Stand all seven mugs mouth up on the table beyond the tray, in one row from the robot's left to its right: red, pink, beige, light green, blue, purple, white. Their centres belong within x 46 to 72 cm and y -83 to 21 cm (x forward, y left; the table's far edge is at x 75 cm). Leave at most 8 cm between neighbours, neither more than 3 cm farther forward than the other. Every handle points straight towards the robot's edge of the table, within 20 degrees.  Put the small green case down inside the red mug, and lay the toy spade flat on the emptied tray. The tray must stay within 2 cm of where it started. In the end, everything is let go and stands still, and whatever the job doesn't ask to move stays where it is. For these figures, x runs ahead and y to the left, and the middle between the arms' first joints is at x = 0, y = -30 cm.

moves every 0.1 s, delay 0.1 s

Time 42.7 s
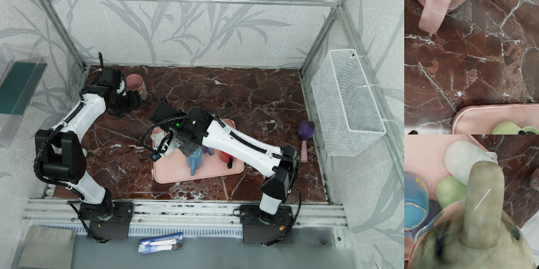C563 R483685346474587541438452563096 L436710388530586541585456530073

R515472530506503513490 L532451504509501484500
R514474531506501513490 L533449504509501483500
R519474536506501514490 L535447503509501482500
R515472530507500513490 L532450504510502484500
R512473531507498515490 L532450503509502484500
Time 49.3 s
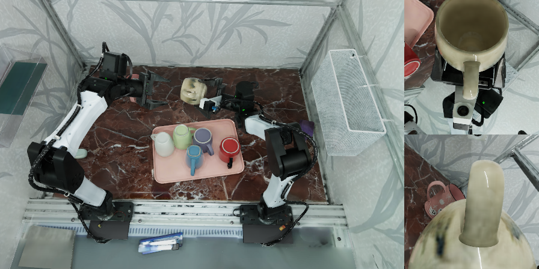C563 R496690390407505536517420558096 L472671378585547526519429568074

R501486501506500502490 L526518510504502502500
R501487501505500502490 L530525514502501502500
R501488500505500502490 L528530519
R501489500504500501490 L526531520498497503500
R501490500504500501490 L521527518499496503500
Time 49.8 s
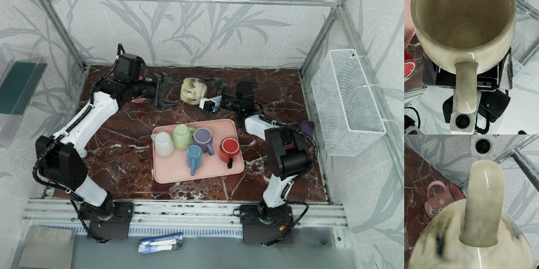C563 R496690390407505536517420558096 L484675380586546523522426564074

R501491500503500501490 L518523516499496502500
R501490500504500501490 L510518513499496502460
R501490501504500501490 L503517512498497502460
R501490501504500501490 L499516510498497502460
R501490501504500501490 L499516508498498502464
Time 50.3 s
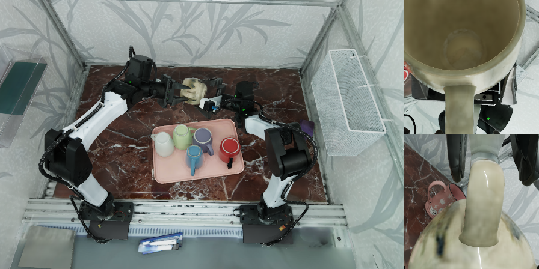C563 R496690390407506536517420558096 L489677381586545525521425563028

R501490500504500501490 L499516508498498502471
R501490500505500501490 L498513509499498502483
R500490500505500501490 L498513509499498502483
R500490500505500501490 L498513509499498502483
R500490500505500501490 L500504510502498500490
R500491500504500501490 L501495511506499498490
R500498500502500500514 L502486511509500497490
R500505499499500499500 L504478512512501495490
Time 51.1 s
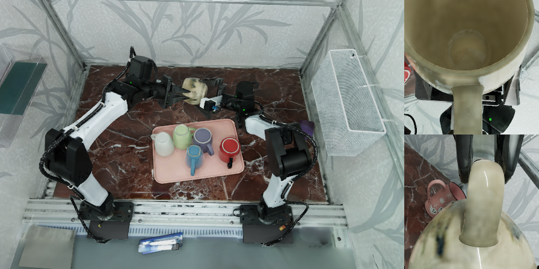C563 R496690390407506536518421558096 L489677381586546524522426564017

R509507495498500499500 L502481516515500498490
R518509491496500499500 L501485520518500501490
R527510488494501498500 L497490526523500506490
R531506487492502498500 L495492530528500511490
R522506491486505496500 L491492533531500514490
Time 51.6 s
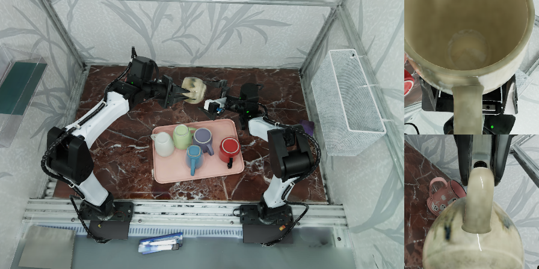C563 R503690389408505538519421558096 L488682384582550529526423559017

R511511494479508495500 L489491534532500517490
R504520497473511493500 L486491535533500519490
R503524501469514492500 L484491536532500520490
R504521503468516492500 L482492536532501521490
R506519502469517491500 L481492536531501522490
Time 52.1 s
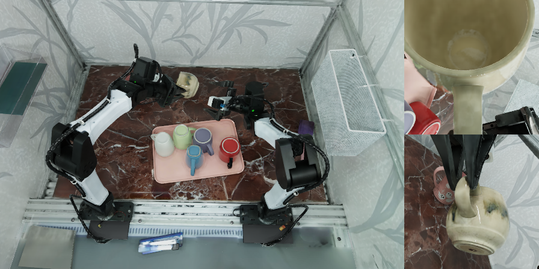C563 R505690388413518545523433571096 L483690392568561541546421541017

R508518499470517491500 L480492536530502523490
R509518496470517490500 L479492537529502524490
R511519493470517489500 L478492538528502525490
R513518490470518489500 L478492538528502526490
R516517486471518489500 L477493538527502526490
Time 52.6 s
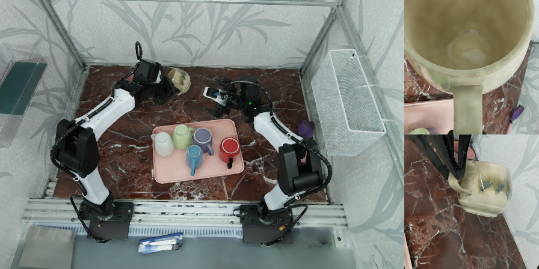C563 R506691390424538552532452582096 L476698398550570552570433524017

R517517482472519488500 L477493538526503527490
R519517478472519488500 L477494538525503527490
R520517474471519487500 L478496538524503528490
R523517470471519487500 L478497538523503528490
R525517467472520486500 L478498538522503528490
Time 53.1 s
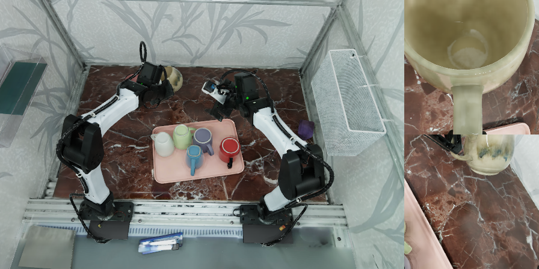C563 R510693386439560552544471585096 L468707404529575559589457512017

R526518462472520485500 L479501536521503528490
R527518460472520485500 L479503534520503529490
R528517458473520485500 L481510530518503528490
R530517457473520485500 L483515528516503527490
R530517455473520484500 L489515525515502519490
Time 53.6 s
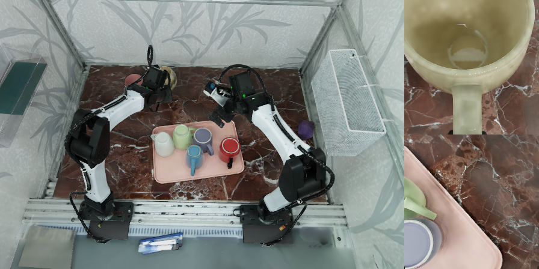C563 R516697377459580544560487579096 L461718410509576565599487502017

R530515454474519484500 L493512523514500511490
R530516454474519484500 L497504522514499505490
R531518453473519483500 L500496524515498502490
R531519454473519482500 L500493521512499502490
R529520456473519482500 L499494516510499502490
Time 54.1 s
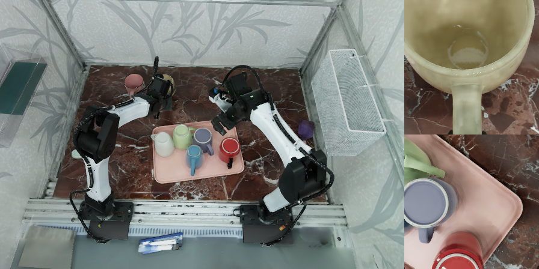C563 R523700366477593530574497567096 L459730410503576565600496499017

R524518464478514485500 L499491514509499502490
R522518466479513486500 L498494511507499502490
R520516469481512486500 L498495511506499503490
R519516470481511487500 L498496510505499503490
R516516475484508489500 L498497508504499503490
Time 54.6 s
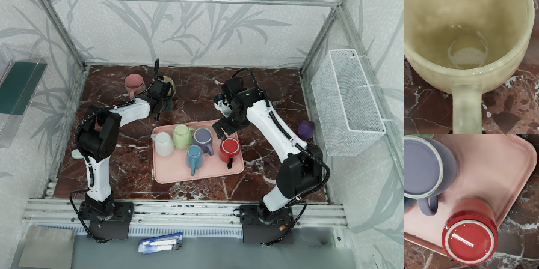C563 R527705358490598514584501554096 L458733409503577564600498498017

R514515479488505491500 L498497507504499503490
R512514482490503492500 L497499506503499503490
R512517482490501492500 L497501505502499503490
R512518482490501492500 L497503504502499503490
R511519483491501492500 L497505503501499504490
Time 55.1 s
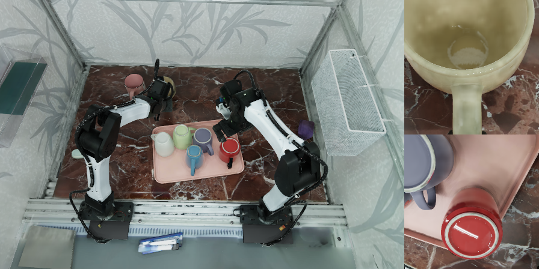C563 R528708357492599511586501551096 L458733409503577564600498498017

R511517484491501492500 L496505502501499504490
R511514485492500493500 L496505502501499504490
R510512485492500493500 L496505502501499504490
R510511485492500493500 L496505502501499503490
R510510484492500493500 L496505502501499503490
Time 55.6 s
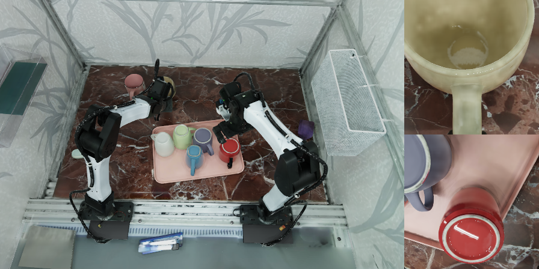C563 R528710357493599511587501550096 L459733409503577564600498498017

R511510484491499493500 L496505502501499504490
R511510484491499493500 L496505502501499504490
R511509484491499493500 L496505502501499504490
R511509484491499493500 L496505502501499503490
R511509484491499493500 L496505502501499503490
R511509484491499493500 L496505502500499503490
R511509484491500493500 L496505502500499503490
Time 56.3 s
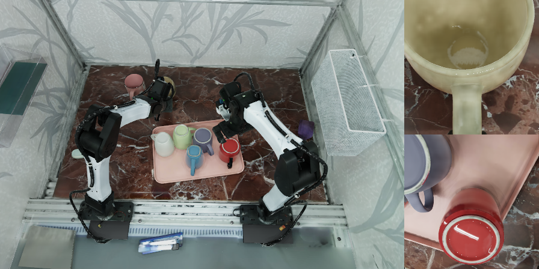C563 R528710357493599511587501550096 L459733409502577564600498498017

R511509484491500493500 L496504502500499503490
R510508484492499493500 L496504502500499503490
R510507485493499494500 L496504502
R509506485493499494500 L496504502
R509506485493499494500 L496504502
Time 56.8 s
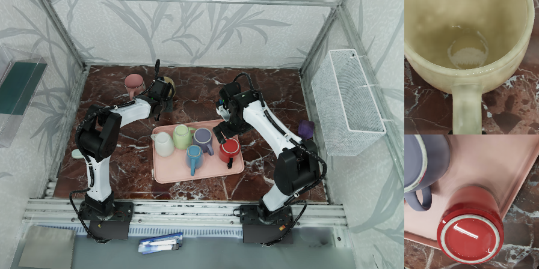C563 R529711357494599509587501550096 L459733409502577564600499498017

R509506485493499494500 L496504502
R509506485493499494500 L496504502
R509506485493499494500 L497503501
R509506485493499495500 L497503500
R508506486493500495500 L498503500
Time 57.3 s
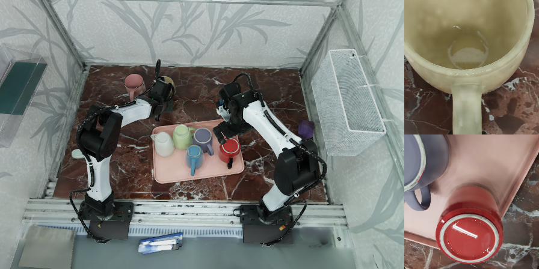C563 R529711356495600508587500550096 L458733410501576565600500498017

R506504490495500496500 L497503500
R504503493496500497500 L498503500
R503502494497500498500 L498503500
R503502494497500498500 L498503500
R503501494497500498500 L498503500
R503501495497500498500 L498503500
R503501495497500498500 L498503499
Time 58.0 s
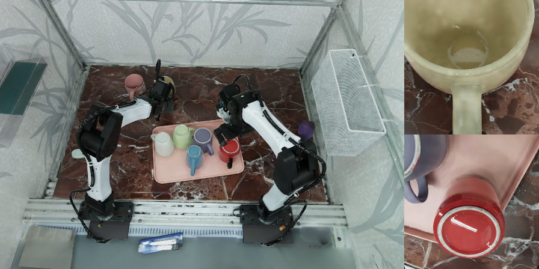C563 R530712355497600506587500550096 L458733410500576565600501499017

R502501495 L498502498
R502501496 L499502498
R502500496 L499503497
R503501496 L500502497
R502509495 L500500497
R501518495497500498500 L499499498
R501529495497500498500 L499499498
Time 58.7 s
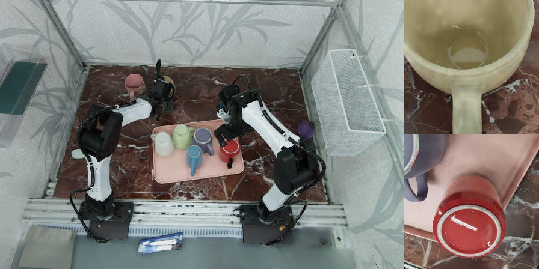C563 R530714353498600503587500550096 L458733410500576565600501499017

R500534498 L499499498
R500536500 L500499497
R499535502 L500499497
R498530504 L500499497
R498527505 L499499498
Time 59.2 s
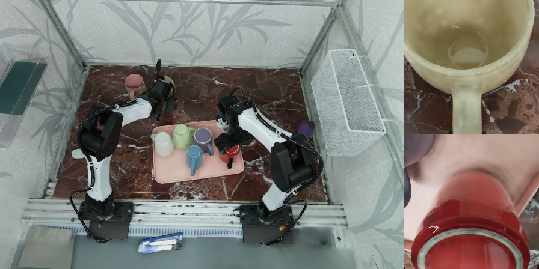C563 R531728351500600500586500551096 L458733410500576565600501499017

R498522505 L499499498
R498519503 L499499498
R499512503501501500460 L500499497499501500529
R499506502501501500460 L500499498499501500529
R500503501500500500460 L500499498500501500524
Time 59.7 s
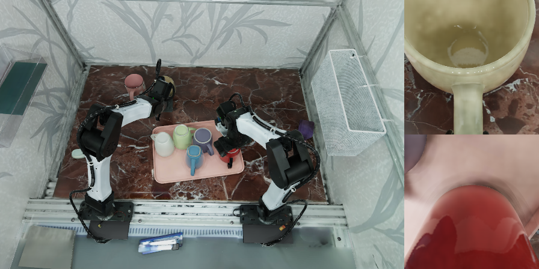C563 R531734352499600501586500551086 L458733410500577564600502499043

R500503501500500500460 L501498499
R500503501500500500460 L501498499
R500503501 L501498499
R500494502 L501494496
R500484502501501500490 L501490493
R500470504502501500490 L500485489
R500455507504502500490 L499479485
R500457506505502500490 L500478486
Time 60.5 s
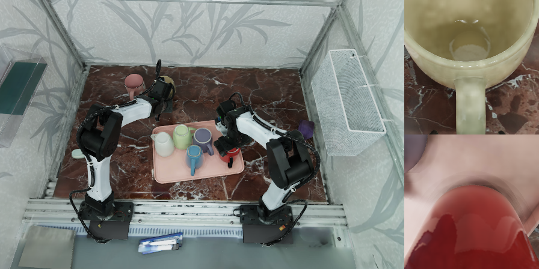C563 R530731353500600502586500550086 L457733408499578563600502499044

R504453509510504499490 L502476485502500497500
R508450510514507497490 L502478484501500495500
R508449513515508496490 L502481482500500495500
R507447520521511497490 L504482483500500490532
R508450524524513497490 L506483485500501486532
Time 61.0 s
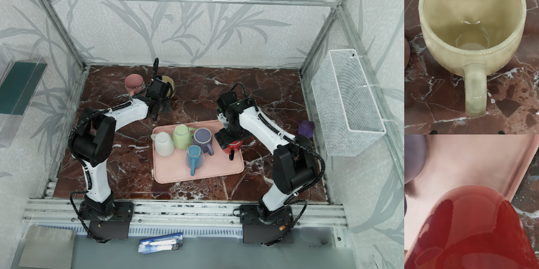C563 R532719358504599514589491545086 L457726405501577564600499499057

R509452527526515497490 L507485485500501482518
R507451532529517499490 L507485488501501480500
R503450537531518502490 L506483491502501479500
R501449539533519504490 L506481494503500478500
R498447540534519507490 L508479495503501478500
